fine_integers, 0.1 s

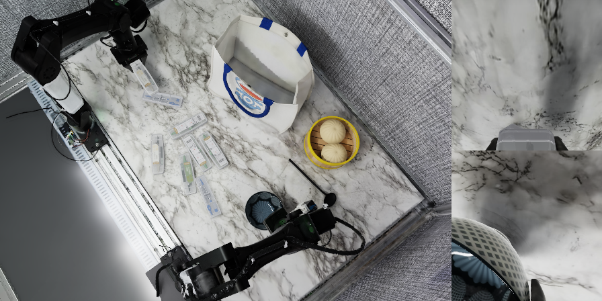R 302 -330 61, -4 24 -97, -2 -97 -24, 5. L 254 349 70, -4 -18 -98, 100 -6 -3, 39. Camera 146 -298 1167, 15 21 -97, 81 -59 0
30181,-33005,6144,-28937,173,590,520,25354,34898,7044,21996,20794,-2280,3938

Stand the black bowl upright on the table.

30024,-32980,5294,-28812,-16,280,0,28046,38234,6250,21705,21036,-2049,3238
